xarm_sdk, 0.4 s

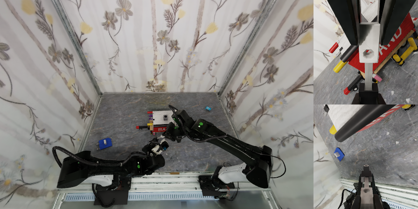R 207 3 212, 20 60 -77, -37 -69 -63, 15. L 196 61 155, 93 -22 -29, -36 -69 -63, 19. Camera -127 63 893, 64 -2 -77, -1 -100 1
right.set_servo_cartesian([207.4, 3.4, 212.4, -141.0, 4.9, -24.1])
right.set_gripper_position(138)
left.set_servo_cartesian([196.4, 61.0, 155.0, -115.1, -46.1, -84.6])
left.set_gripper_position(174)

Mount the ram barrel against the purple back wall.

right.set_servo_cartesian([207.5, -2.8, 217.4, -141.1, 4.4, -24.0])
right.set_gripper_position(0)
left.set_servo_cartesian([195.5, 54.9, 160.2, -114.7, -46.8, -85.3])
left.set_gripper_position(71)
